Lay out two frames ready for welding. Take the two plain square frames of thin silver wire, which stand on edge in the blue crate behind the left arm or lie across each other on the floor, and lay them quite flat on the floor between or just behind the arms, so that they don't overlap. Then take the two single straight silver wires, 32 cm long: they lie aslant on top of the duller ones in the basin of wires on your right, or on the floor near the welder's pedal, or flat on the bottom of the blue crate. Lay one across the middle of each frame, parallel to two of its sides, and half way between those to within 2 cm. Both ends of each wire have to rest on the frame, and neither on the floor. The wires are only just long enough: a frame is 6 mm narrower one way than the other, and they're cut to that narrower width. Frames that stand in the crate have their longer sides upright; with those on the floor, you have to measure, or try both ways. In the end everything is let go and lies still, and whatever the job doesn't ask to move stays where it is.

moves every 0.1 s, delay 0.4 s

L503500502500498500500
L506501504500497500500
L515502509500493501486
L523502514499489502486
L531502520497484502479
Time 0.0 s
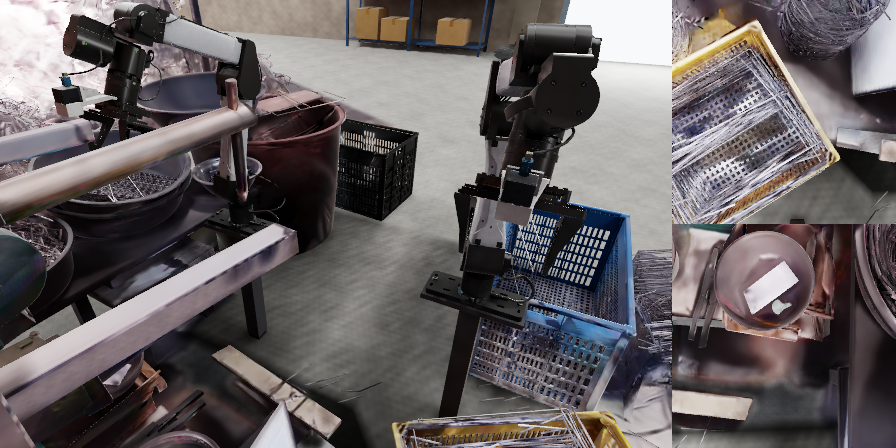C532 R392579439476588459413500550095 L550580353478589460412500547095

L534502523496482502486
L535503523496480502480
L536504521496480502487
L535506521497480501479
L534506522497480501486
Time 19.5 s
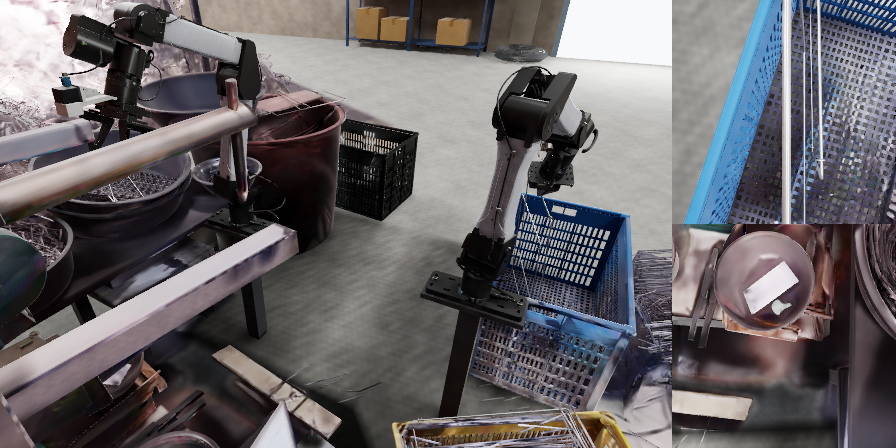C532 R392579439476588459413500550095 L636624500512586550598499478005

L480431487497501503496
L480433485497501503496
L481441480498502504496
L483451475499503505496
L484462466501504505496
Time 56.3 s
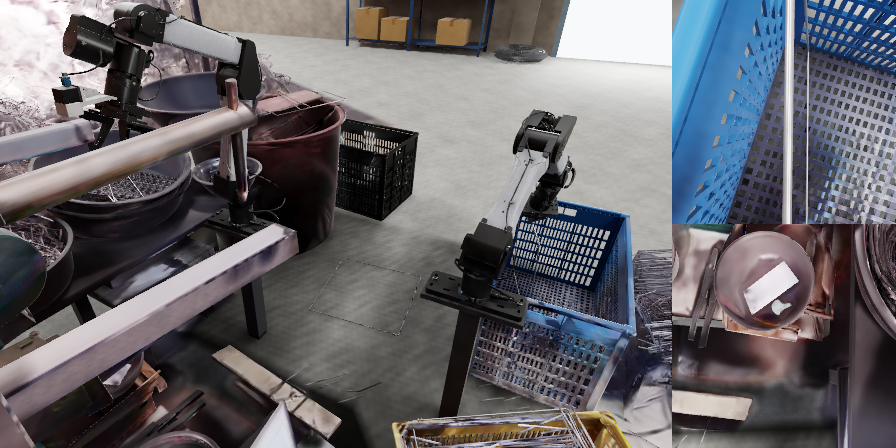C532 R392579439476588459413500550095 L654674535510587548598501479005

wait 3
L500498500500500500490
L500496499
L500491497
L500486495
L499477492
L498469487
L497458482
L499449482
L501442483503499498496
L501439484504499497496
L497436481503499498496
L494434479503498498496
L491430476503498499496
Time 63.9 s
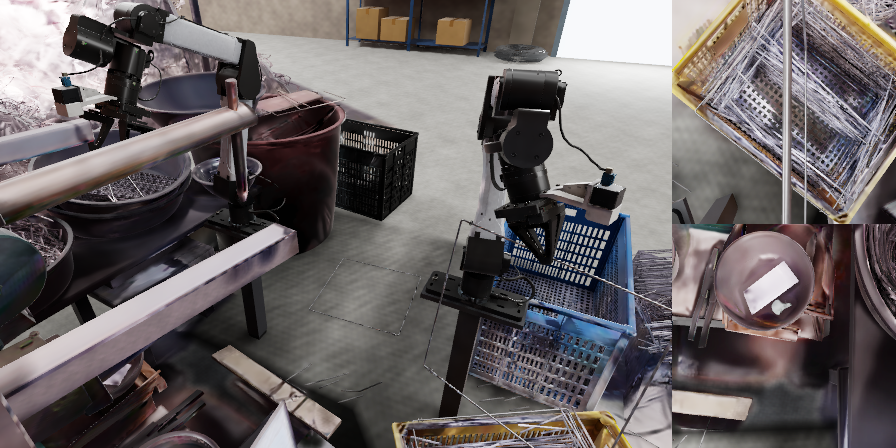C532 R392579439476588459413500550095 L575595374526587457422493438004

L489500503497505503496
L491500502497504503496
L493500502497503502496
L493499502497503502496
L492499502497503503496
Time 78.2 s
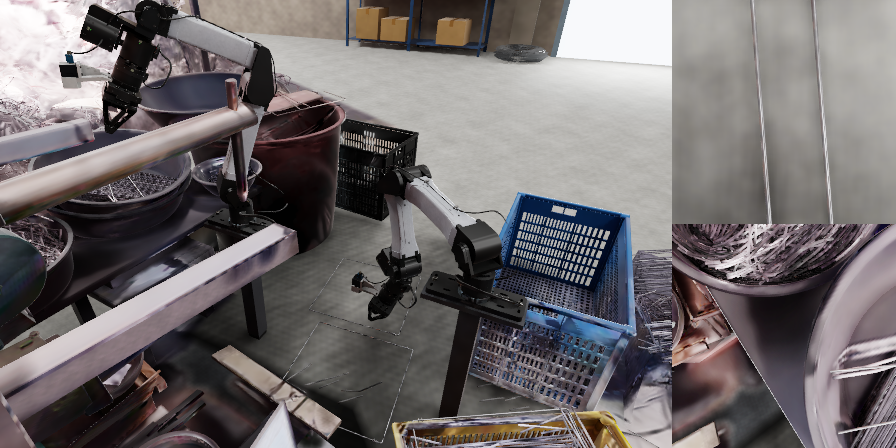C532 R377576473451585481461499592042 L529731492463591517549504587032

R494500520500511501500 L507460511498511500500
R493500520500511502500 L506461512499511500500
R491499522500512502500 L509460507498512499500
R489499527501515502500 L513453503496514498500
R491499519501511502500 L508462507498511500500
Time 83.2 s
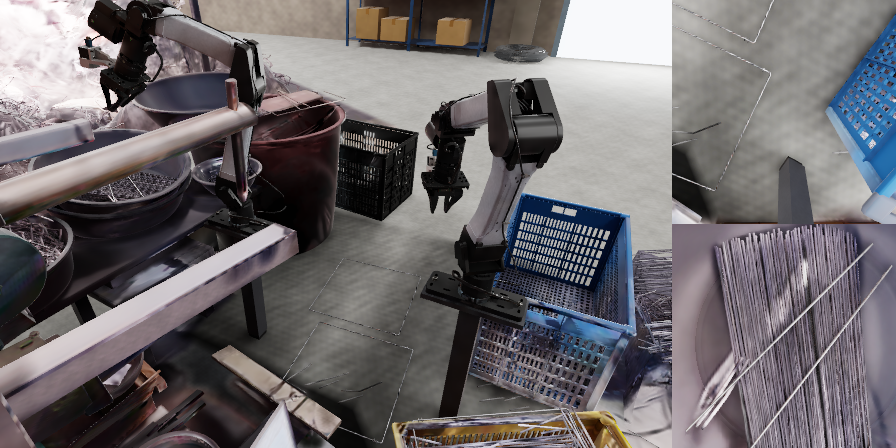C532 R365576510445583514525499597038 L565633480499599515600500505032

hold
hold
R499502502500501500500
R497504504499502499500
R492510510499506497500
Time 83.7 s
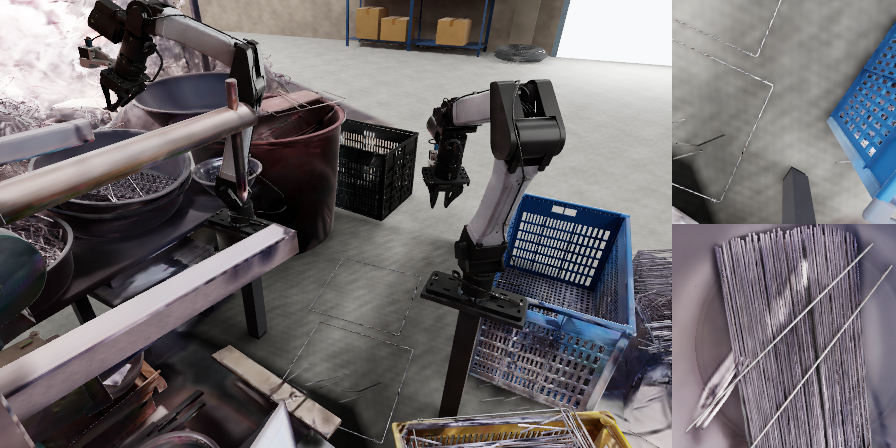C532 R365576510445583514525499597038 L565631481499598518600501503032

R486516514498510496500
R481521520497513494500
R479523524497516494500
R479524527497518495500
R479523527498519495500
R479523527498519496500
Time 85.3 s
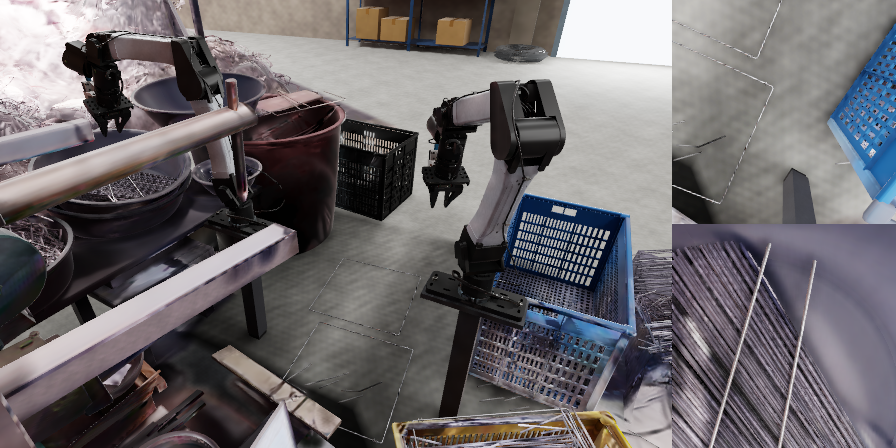C532 R345602533473593527571500571038 L565631482499598519600501503032

R497513508501506499500
R498511506501505499500
R499512505501504499500
R501516505500503497500
R503519504500503496500
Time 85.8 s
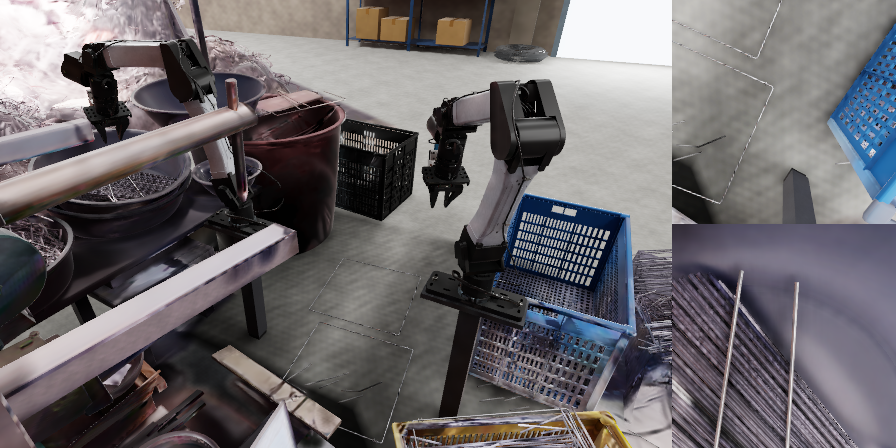C532 R343607537476593528577501564038 L565631482499598519600501503032

R505521503500503495500
R506522502500502495500
R506519501500501496500
R505516501500501496500
R505512501500501496500
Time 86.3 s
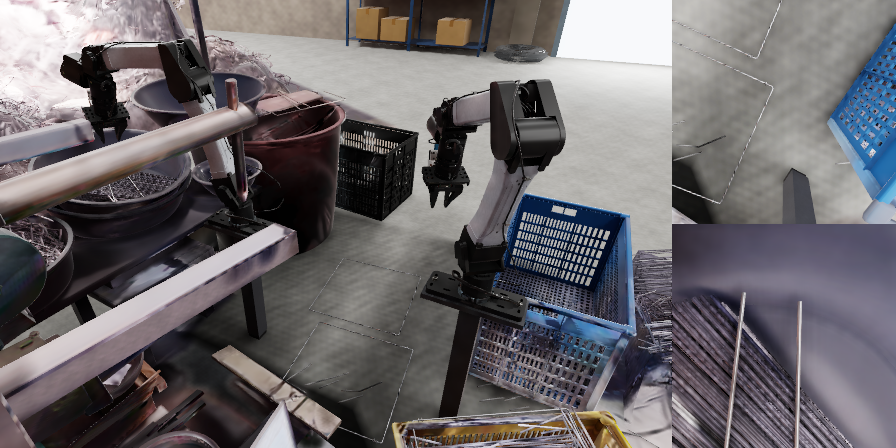C532 R341608538475592529579502562038 L565631482499598519600501503032

R505510501500501496500
R506510501500501496500
R506510501500501496500
R506510500500501496500
R505508500500501497500
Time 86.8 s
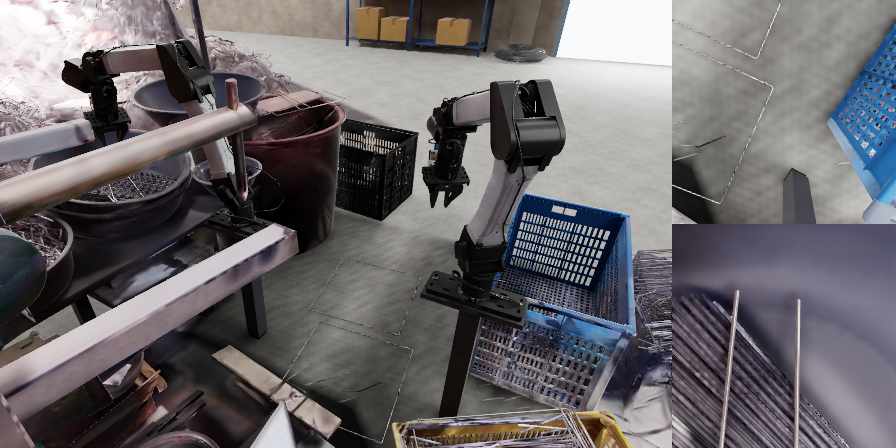C532 R341611538475592529579502561038 L565631482499598519600501503032

R503505500
R502501500
hold
hold
R501503499
R501507499
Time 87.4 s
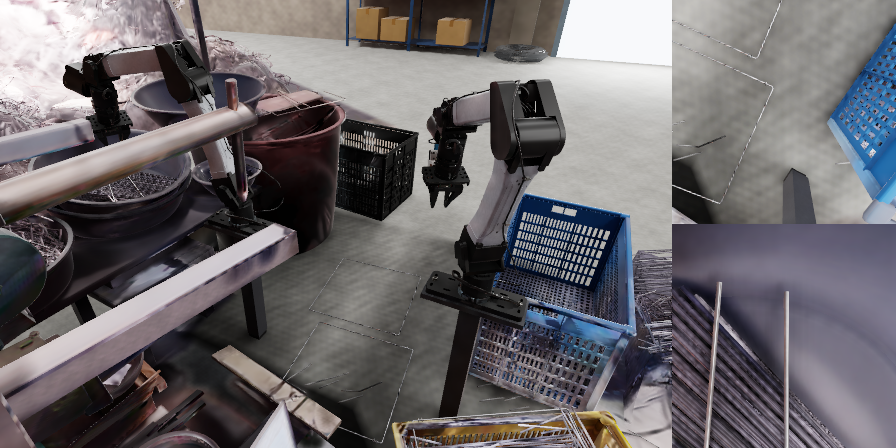C532 R342613539478593530580499560038 L565631482499598519600501503032

R501517498
R500521498
R498514499
R495509500501500504500
R493505501502500505500
R495507500502500504500
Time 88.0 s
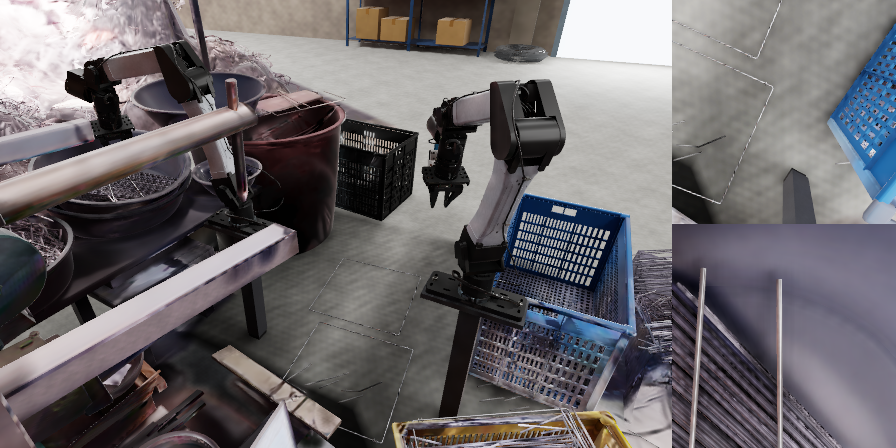C532 R344620538482594529580497560038 L565631482499598519600501503032

R496506500501499504500
R495503500501499504500
R495501500501499504500
R495500499501499504500
R495501499501499504500
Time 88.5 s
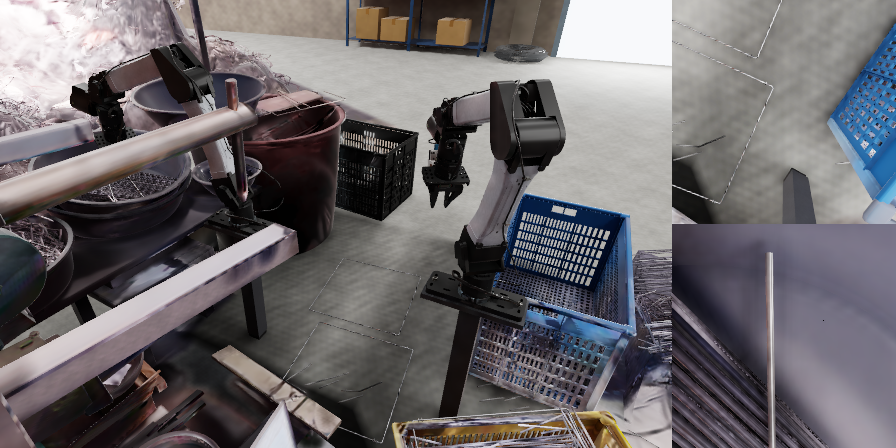C532 R345627538482594529580497560038 L565631482499598519600501503032

R496500499501499503500
R495498499501499503500
R496499499
R498499499
R499499499
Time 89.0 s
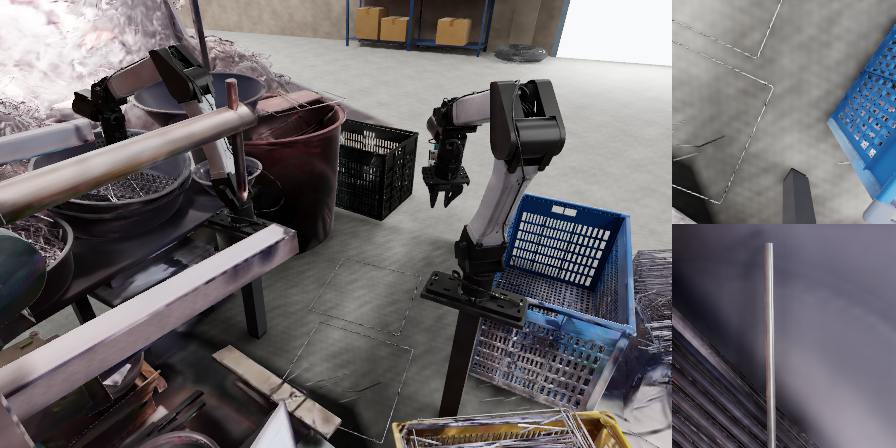C532 R344629538481594529580497560038 L565631482499598519600501503032

hold
R499499498
R499499498
R500499498
hold
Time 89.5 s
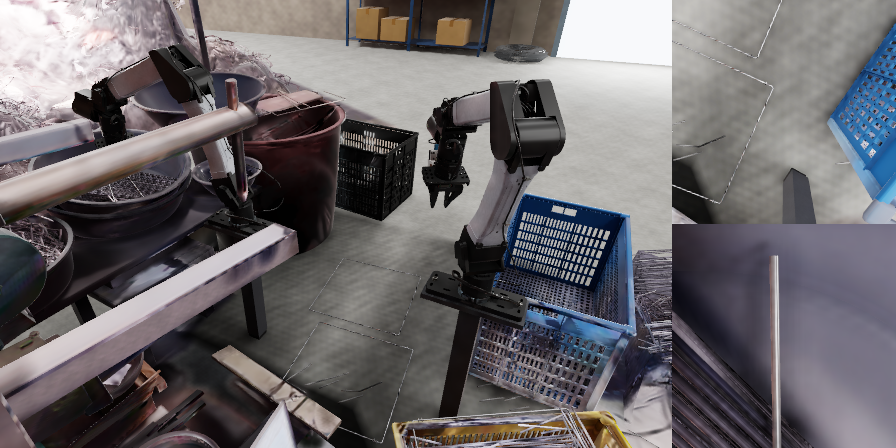C532 R343629539480593530580498560038 L565631482499598519600501503032

hold
hold
hold
hold
R500502499
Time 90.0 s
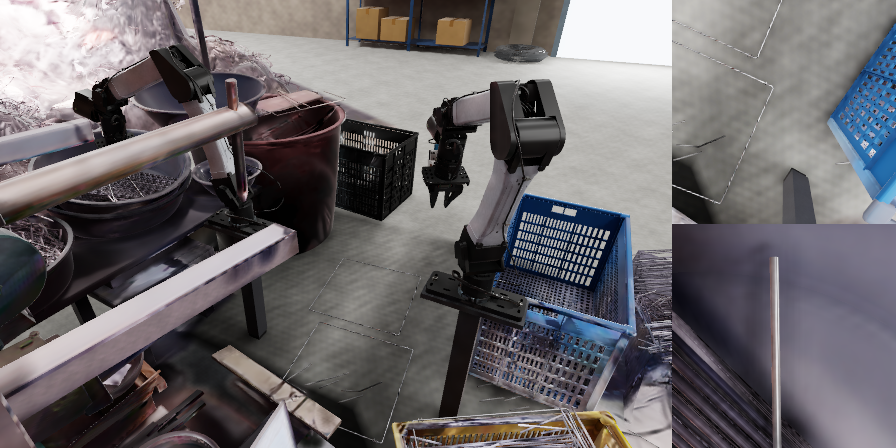C532 R343629539479593530580499560038 L565631482499598519600501503032

R500505499
R500507499
R500507499
R500507499
R500507499499500499495
R500507499499500499495
R501506499499500498494
R502506499499500498494
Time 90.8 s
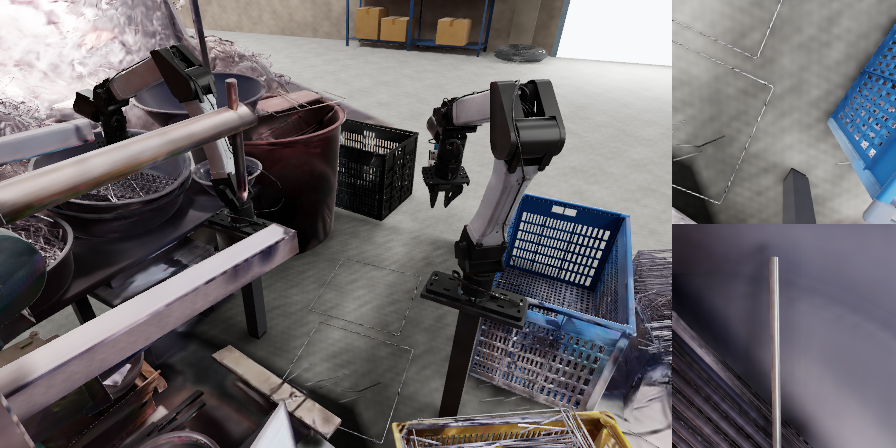C532 R343629539478593531580499560038 L565631482499598519600501503032

R502506499499500498494
R503506500500500497494
R504506500500500497494
R504506501500501497494
R504505501500501497494
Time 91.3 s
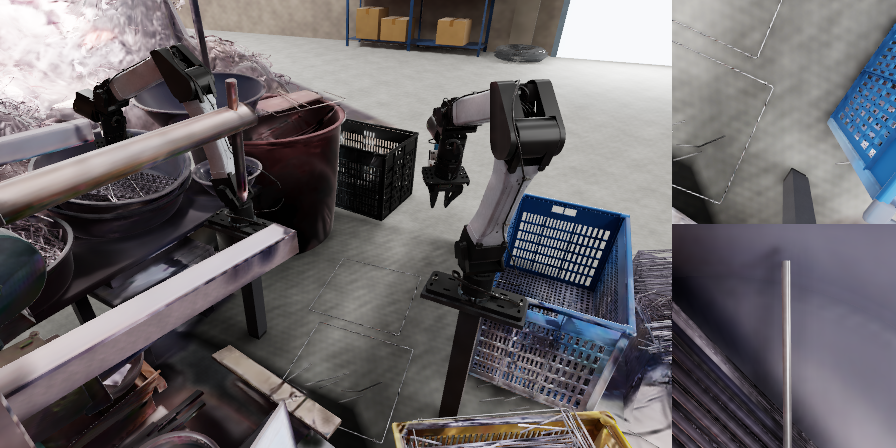C532 R342629538476592530580501560027 L565631482499598519600501503032

R505505501500501497494
R505505502500501497494
R506505502500501497494
R507505503500501496495
R508505503500501496495
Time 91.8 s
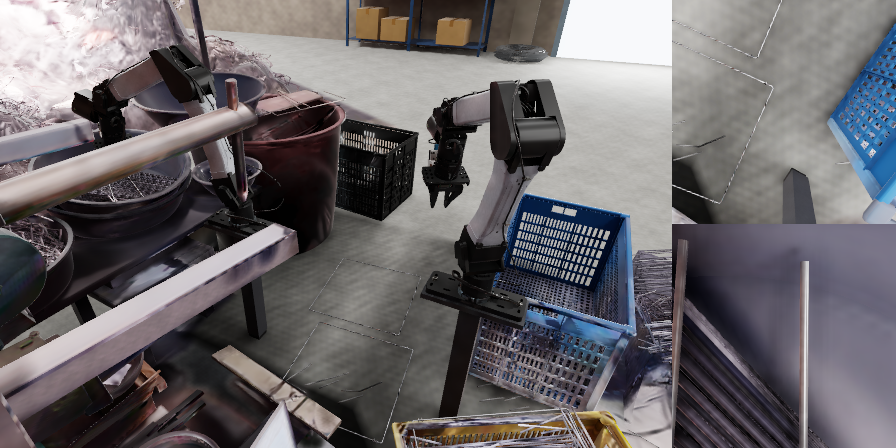C532 R341629537475592530579502561016 L565631482499598519600501503032

R508505504500502496495
R509505505501502495495
R511505505501502495500
R511505506501502495500
R511505506501502495500
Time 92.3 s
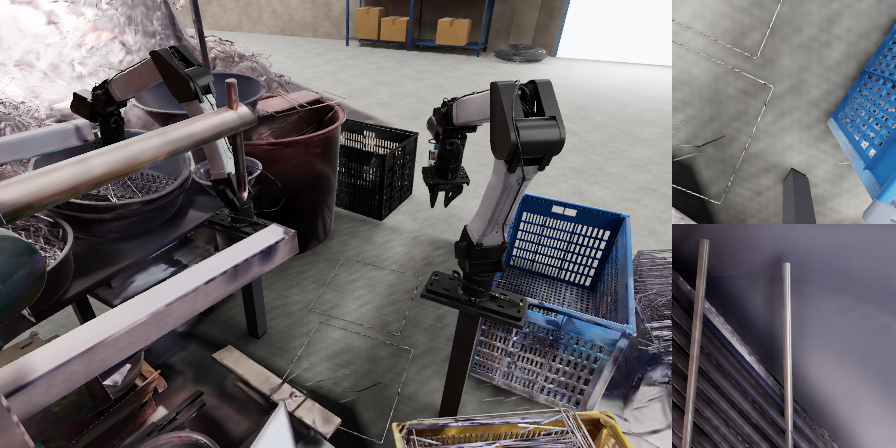C532 R340629536473592529579504562004 L565631482499598519600501503032

R511505506501502495500
R511505506501502495507
R511505506501502495500
R511505506501502495500
R511505506501502495500
R511505506501502495500
R511505506501502495500
R511505506501502495500
R511505506501502495500
R511505506501502495500
R511505506501502495500
R511505506501502495500
R511505506501502495500
R511505506501502495500
R511498506501502496490
R511492506502502497497
R511487506502502498498
R511483506502502500498
R510481506502502499498
R510479506502502499498
R510472506501502498498
R506464504499501499498
R501455502498500499498
R495451502498500500498
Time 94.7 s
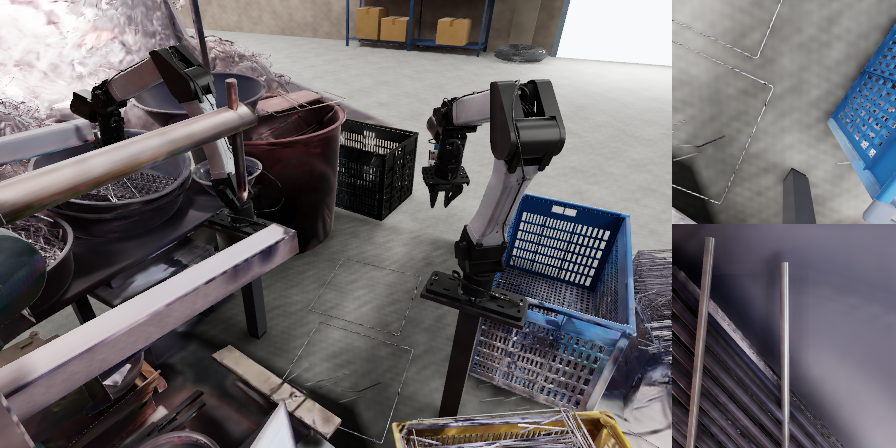C532 R342629537476593529580501561003 L565631482499598519600501503032

R495450501497500501498
R498451499496499500498
R502453495495498499498
R503454492495497499498
R507460483495494500498
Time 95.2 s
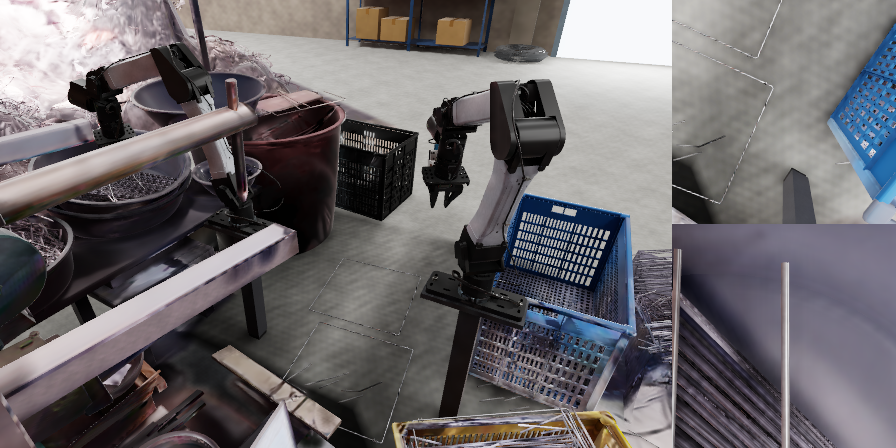C532 R343620538483595527580497560003 L565631482499598519600501503032

R511464475495492500498
R511470474495491501498
R507470476497492504498
R502469480498493507498
R501468484499494509498
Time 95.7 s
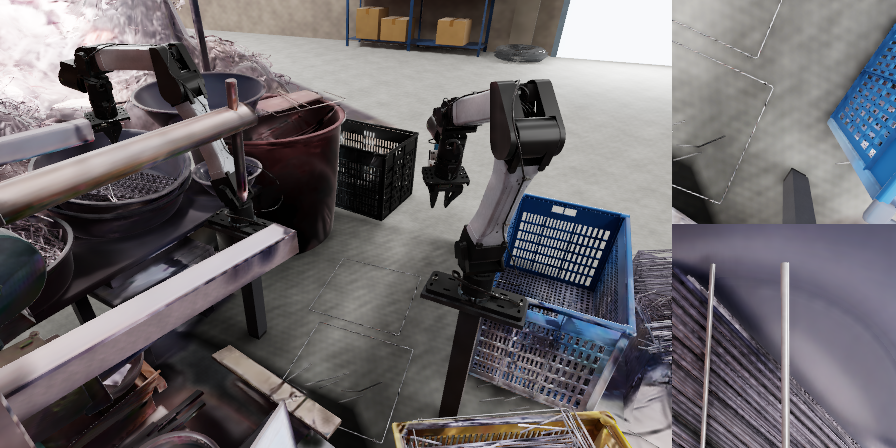C532 R345611537489597522579495561003 L565631482499598519600501503032

R501467485500494510498
R500467488500495510498
R501470487500495509498
R501472487500495508498
R500473487500496509498
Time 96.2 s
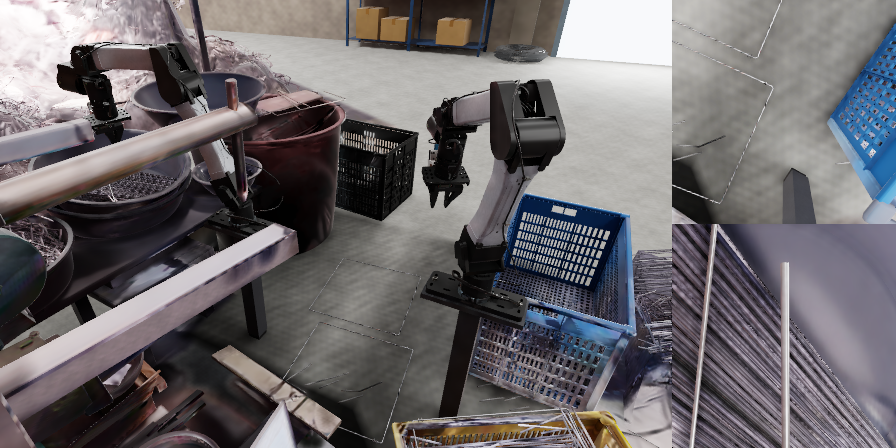C532 R347610531493598517574494567003 L565631482499598519600501503032

R500473489500497509498
R500473492500497509498
R499473493500498509498
R498474494500498509498
R498474494501498510498
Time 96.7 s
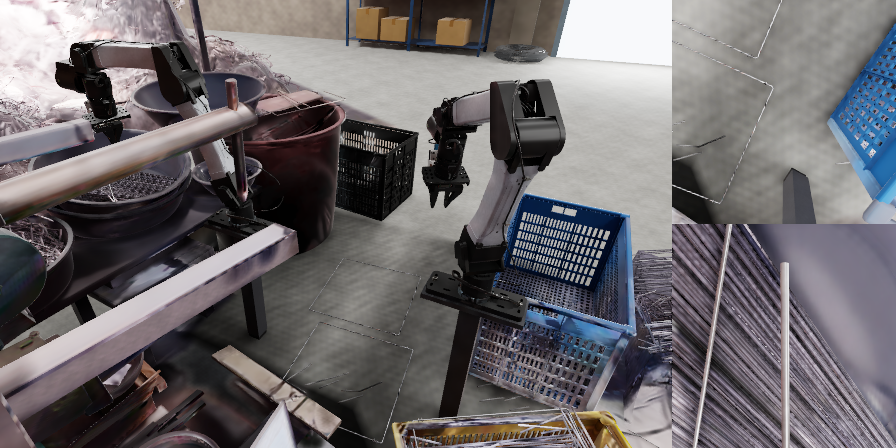C532 R348609529493598516572494569003 L565631482499598519600501503032

R497475495501498509498
R497481496501499507498
R496490499500499504498
R496499500
R497502501
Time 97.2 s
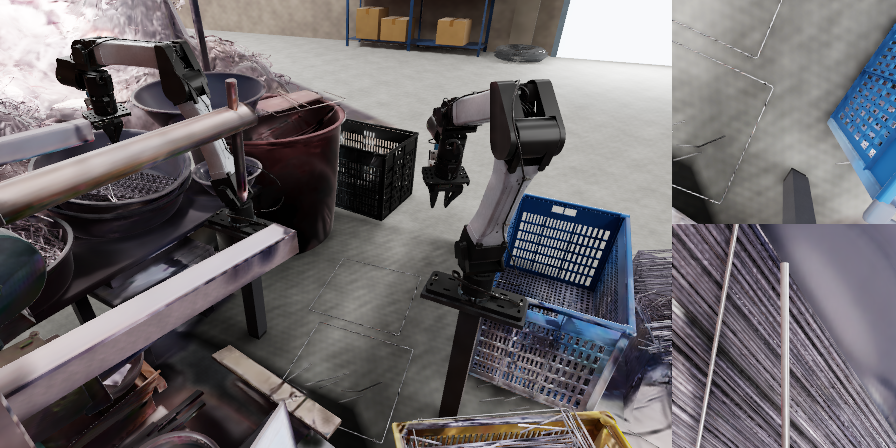C532 R349603527487598516571498570003 L565631482499598519600501503032

R498502501
R498502502
R499502502
R499503501
R499503501
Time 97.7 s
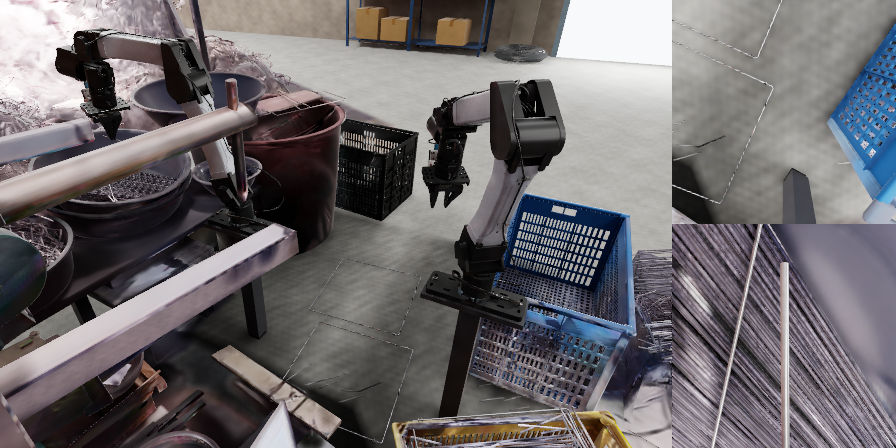C532 R348601527484597516571500571003 L565631482499598519600501503032

R500504501
R500503501
R500502501
hold
hold
hold
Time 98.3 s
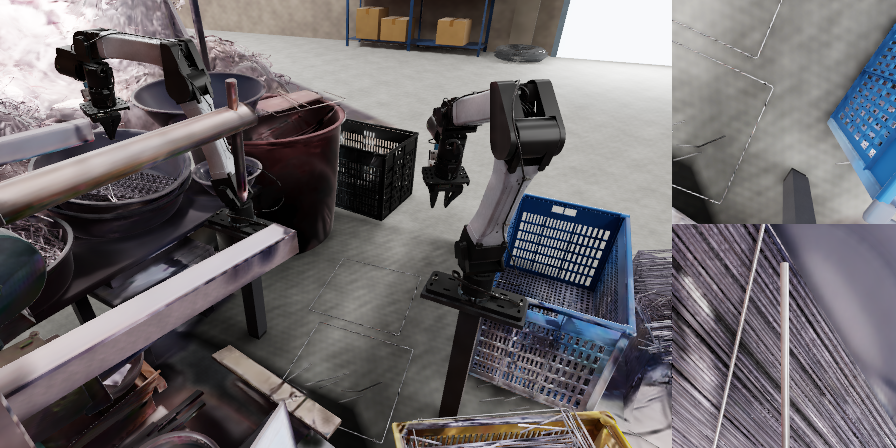C532 R348602527485598516570499571003 L565631482499598519600501503032

R502500497501499500498
R503499493
R508498484501495500498
R513496475501491500498
R519493465502487501498
R520488461502485504498
R521487460502484505498
R520490461502484504498
R520493461502484504498
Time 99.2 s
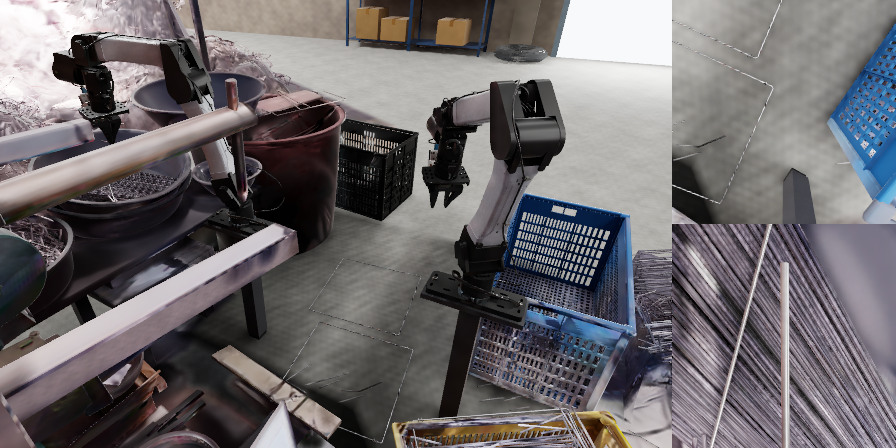C532 R350603521487598514565498576003 L565631482499598519600501503032

R519495462502485504498
R520496462502485504498
R520496463502485504498
R520497464502485504498
R521498465502485504498
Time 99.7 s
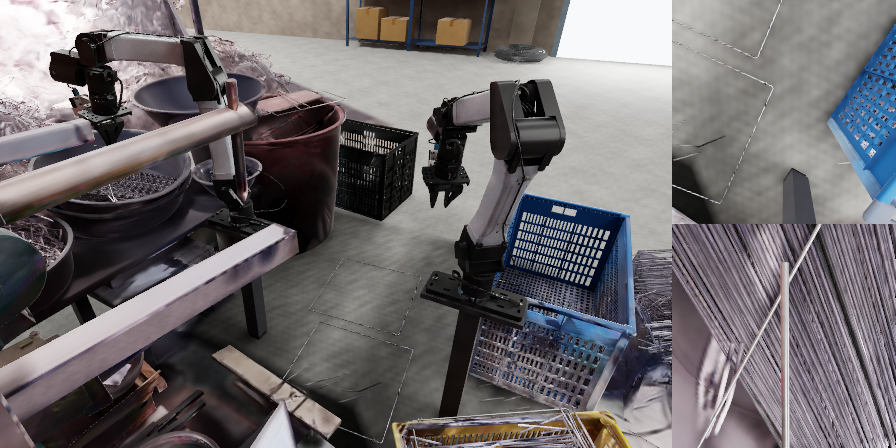C532 R358600503481597512547498588003 L565631482499598519600501503032

R521498465502485504498
R521498466502485504498
R521499466501486505498
R521501466501486504498
R521501467501487504498
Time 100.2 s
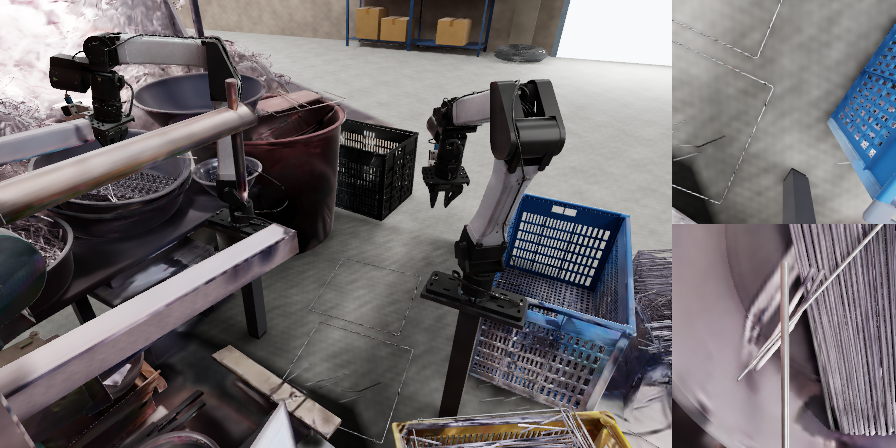C532 R366600487476597507525499597003 L565631482499598519600501503032

R520502466500487504498
R520503466500487504498
R520504467500488505498
R519505466499487505498
R518506466499487505498
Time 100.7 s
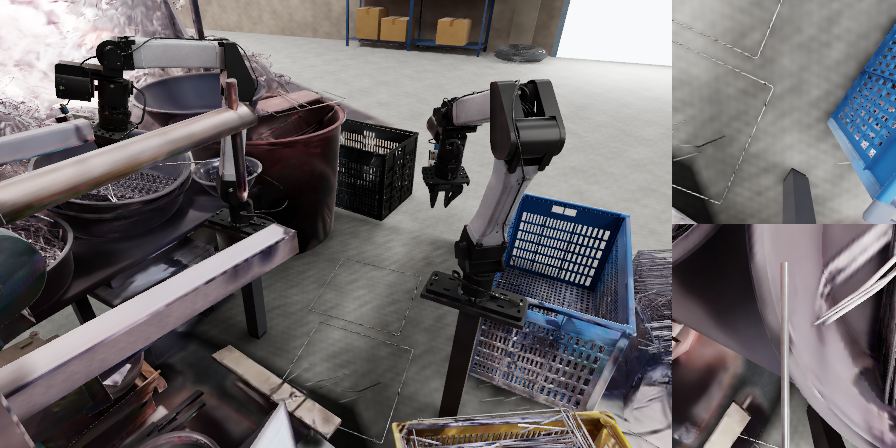C532 R375600471474596501501499600003 L565631482499598519600501503032

R516507467498488504498
R514509466498487504498
R513512465498487504498
R512514464498487503498
R509518463498486503498
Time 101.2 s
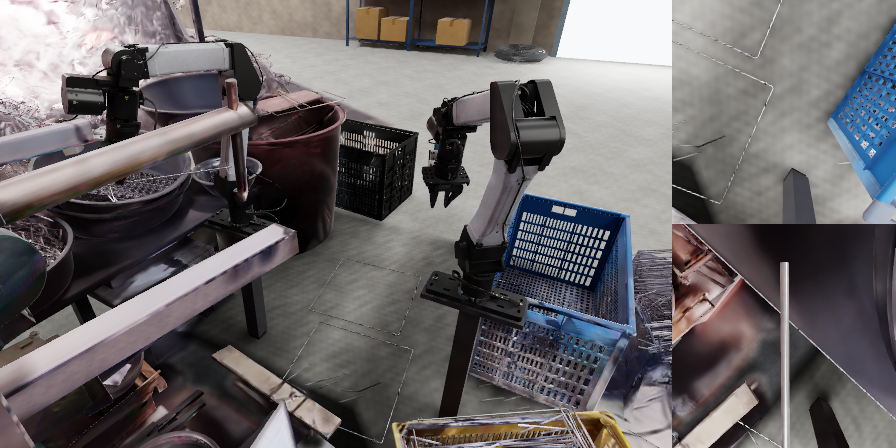C532 R384603455473596494477500597003 L565631482499598519600501503032

R507521463498486503498
R507524462498484503498
R507525461497482503498
R506527461497479503498
R507528462496478503498
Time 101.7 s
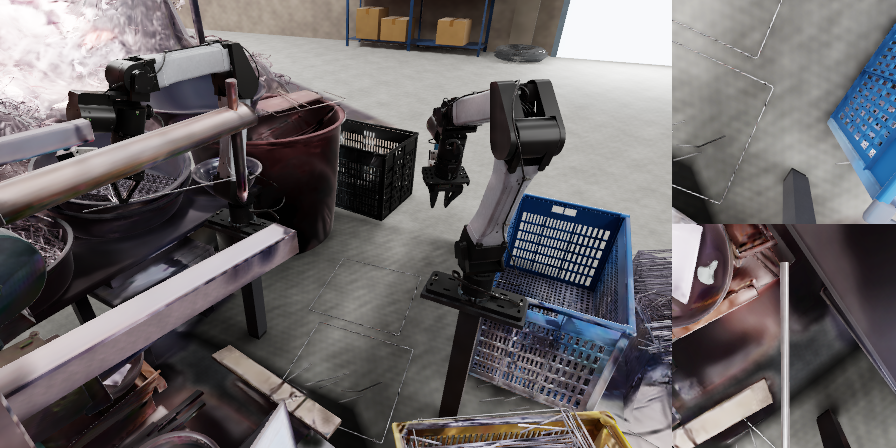C532 R390608441473596487458500591003 L565631482499598519600501503032

R509530463496476503498
R511531464495474503498
R513532467495472503498
R514533470494471503498
R517533474493471503498
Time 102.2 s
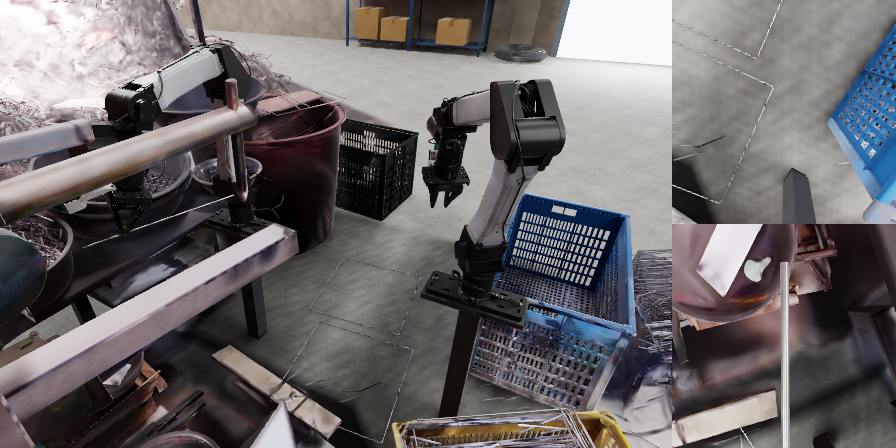C532 R394621427477595481434500576003 L565631482499598519600501503032

R519533477493470503498
R522532480492470503498
R524531483491470503498
R526530488490470502498
R528529492490471502498
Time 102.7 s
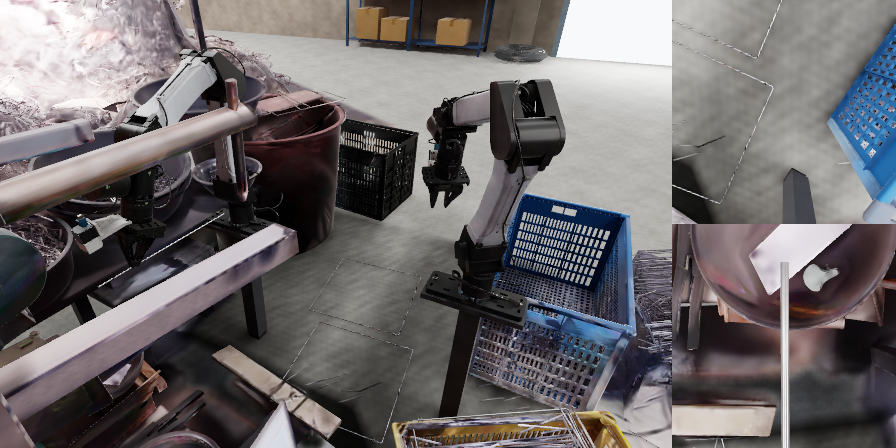C532 R399634421483595473415500553003 L565631482499598519600501503032

R530526496490472501498
R531524498489473501498
R531523501490475500498
R531523503491477500498
R530522503492479500498
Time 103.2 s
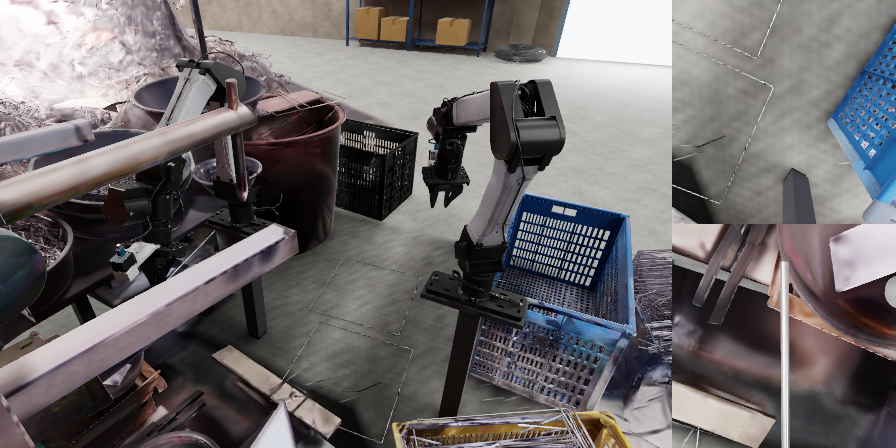C532 R410650421495593465402502518003 L565631482499598519600501503032

R530524504494480500498
R531527506497481500498
R530528507498482500498
R531527507498482500498
R531527507498482500498
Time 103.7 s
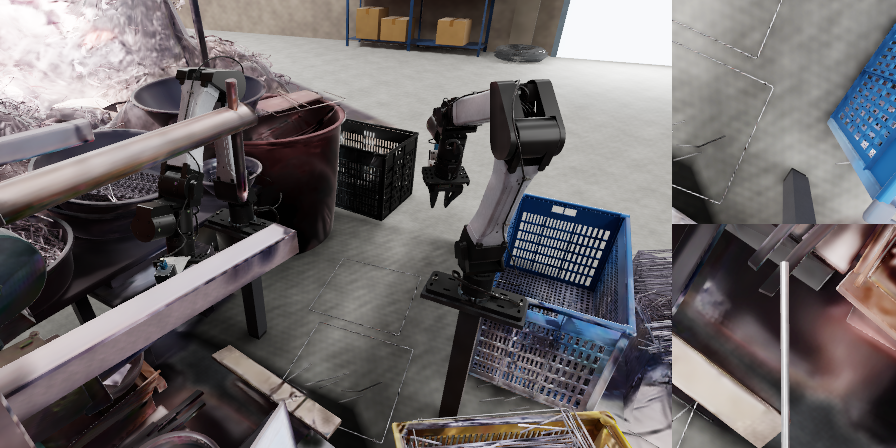C532 R420660425505592462400503494003 L565631482499598519600501503031

R533526506497481500498
R535526506497481499498
R535525507497481499498
R535524508498481499498
R535523509498481498498
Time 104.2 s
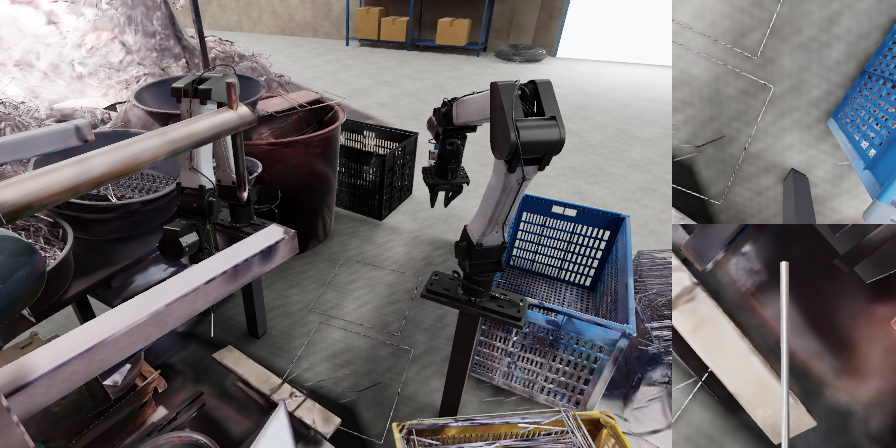C532 R431673430512594468404503472003 L565631482499598519600501503031

R535523511498480498498
R535522513499480498498
R536521515500480498498
R537519515500480497498
R538518516500481497498
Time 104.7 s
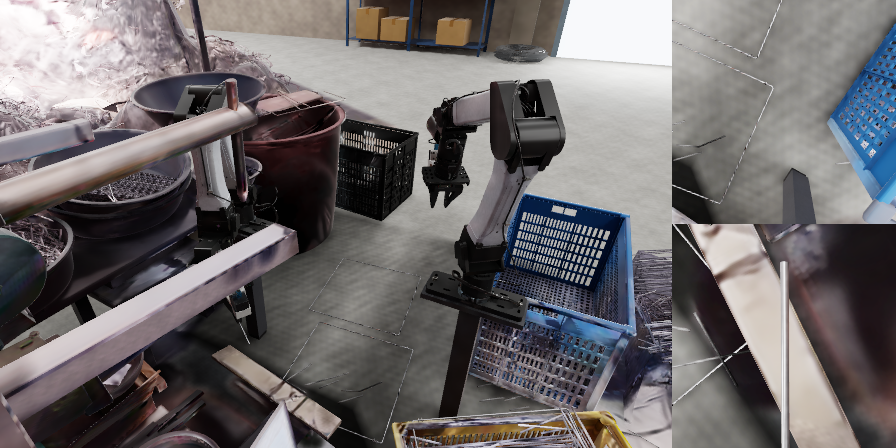C532 R444684435519595475414504449003 L565631482499598519600501503031

R539516515500482498498
R541514513500482498498
R543510511499483499498
R542507511498485501498
R540505513497486502498
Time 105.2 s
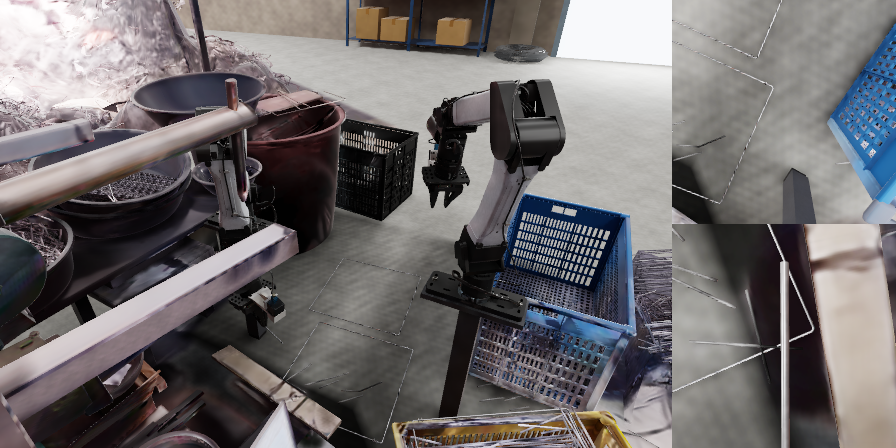C532 R458694442524596486431507428003 L565631482499598519600501503031

R538505512496489503498
R537505511495491503498
R536505509495492503498
R536505506495495501498
R536507504495497500498
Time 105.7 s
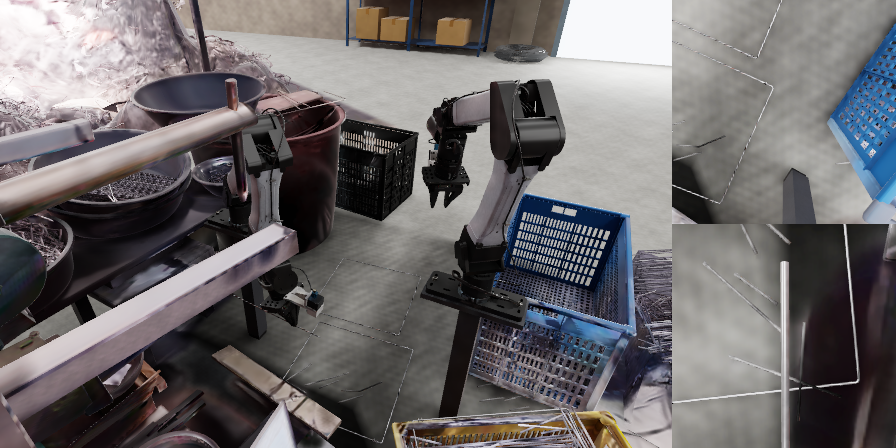C532 R478697447526596490455503411003 L565631482499598519600501503031

R535509504497499499498
R537509503497500499498
R538510501499502498498
R537511501500504497498
R532512502502505498498
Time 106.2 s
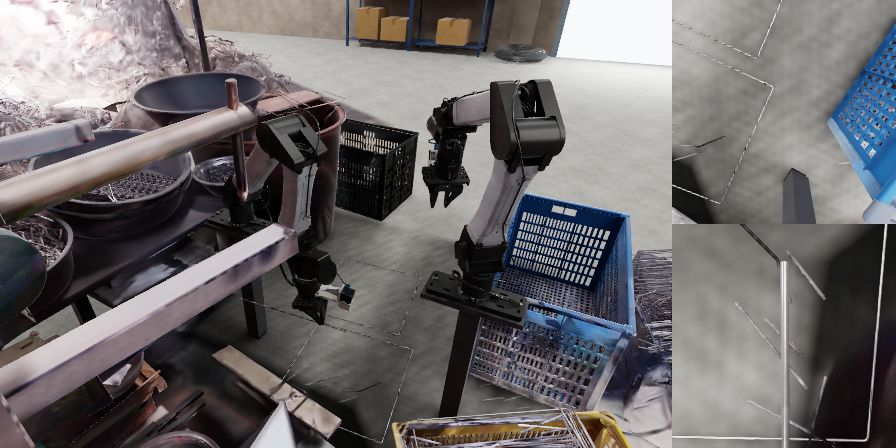C532 R493700449527595487466497406003 L565631482499598519600501503031

R524512504502506499498
R519510505502505500498
R509508505502505501498
R506507505502504501498
R505507504502504501498
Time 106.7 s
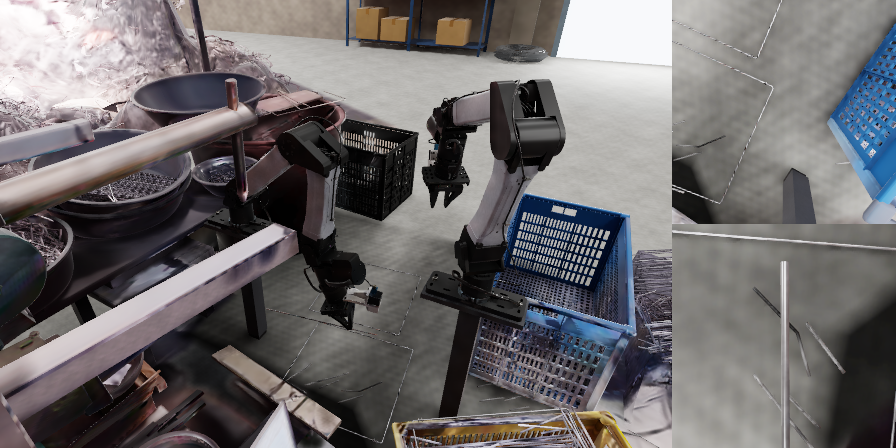C532 R511703448533593485467497406003 L565631482499598519600501503031

R507507504502504501498
R507506504502503501498
R505505504501503501498
R502505504501503501498
R501506505501502501498
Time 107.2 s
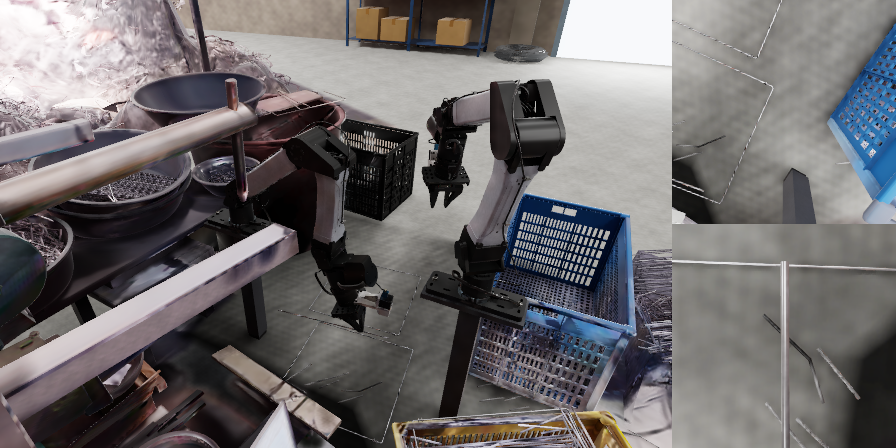C532 R517705448534593485464498407003 L565631482499598519600501503031

R503506504
R503505504
R501504504
R498503504
R496504504
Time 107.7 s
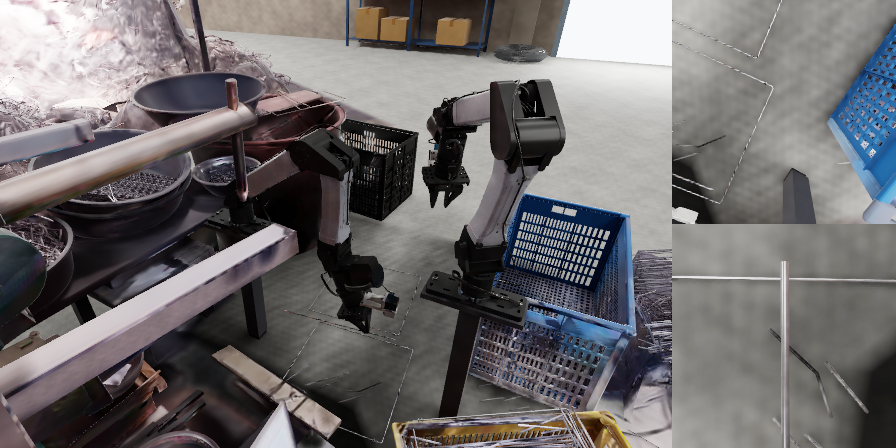C532 R520706448534593486463499407003 L565631482499598519600501503031

R496503504
R496503504
R497502503
R497502502
R497502502
